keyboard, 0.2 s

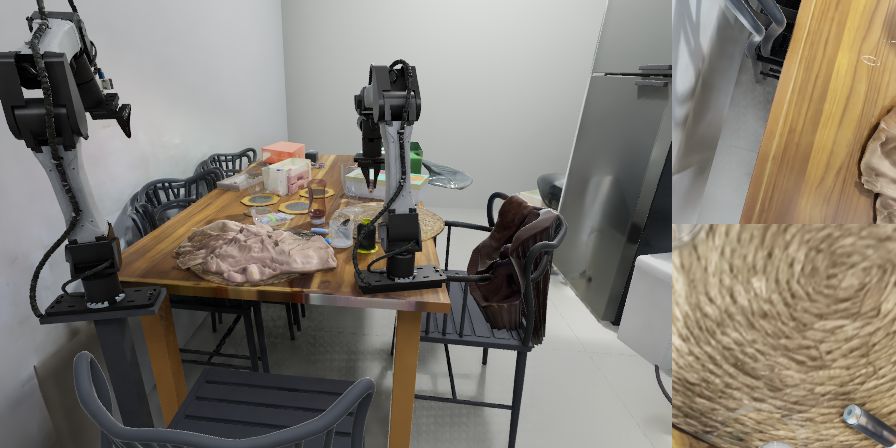R 106 319 1115, 3 100 3, 98 -2 -20, 16. L -548 137 927, -5 89 46, 99 -2 15, 93. Camera 451, 0 37 93, 100 0 0

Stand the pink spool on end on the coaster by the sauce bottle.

R> a27 r18 w8 i6 e3 l3 x3
